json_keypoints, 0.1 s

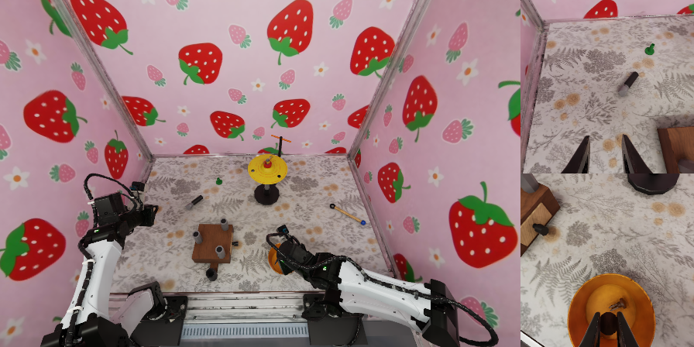R 156 -139 113, 57 31 -76, 45 -89 -2, 17. L 290 346 207, 75 -7 -66, -9 -100 0, 30. Camera -126 -56 898, 64 0 -77, -1 -100 -1
{"right": {"points": [87.0, -175.4, 203.8, 147.5, -122.4, 112.9, 164.1, -155.1, 112.3]}, "left": {"points": [199.8, 354.7, 285.8, 287.3, 320.9, 206.8, 291.9, 371.1, 206.6]}}

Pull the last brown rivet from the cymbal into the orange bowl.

{"right": {"points": [85.0, -177.9, 203.1, 147.4, -129.2, 111.5, 161.8, -157.7, 111.7]}, "left": {"points": [199.9, 354.8, 285.9, 287.4, 320.4, 207.0, 292.2, 371.5, 206.8]}}
